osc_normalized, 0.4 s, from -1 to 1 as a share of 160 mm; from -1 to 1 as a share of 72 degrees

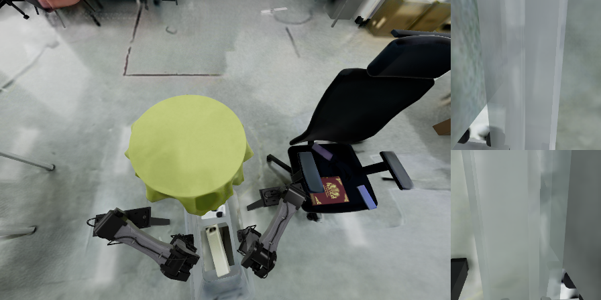R -170 -200 271, -1 10 -99, -1 99 10, 22. L -143 151 268, -3 -17 -99, -1 99 -17, 23. Camera -66 -1 1473, 40 -14 -90, -16 -98 8

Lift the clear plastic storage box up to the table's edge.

[0.010, -0.003, -0.002, 0.000, -0.004, -0.001, 1.00, 0.007, 0.001, 0.000, 0.002, -0.001, 0.004, 1.00]
